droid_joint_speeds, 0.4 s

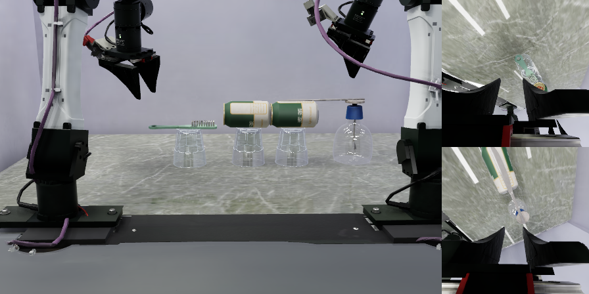R joints 1 97 104 -77 -18 -65, 355 -270 236, 29 32 -90, 92 -36 17, 43. L joints -12 102 100 -75 -4 -70, 352 217 189, 22 4 -98, 84 -51 16, 52. Camera -705 46 303, 97 -1 -23, -1 -100 0

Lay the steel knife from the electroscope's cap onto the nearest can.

[-0.03, -0.08, -0.11, 0.08, 0.04, 0.19, 0.50, 0.00, 0.00, 0.00, 0.00, 0.00, 0.00, 0.39]
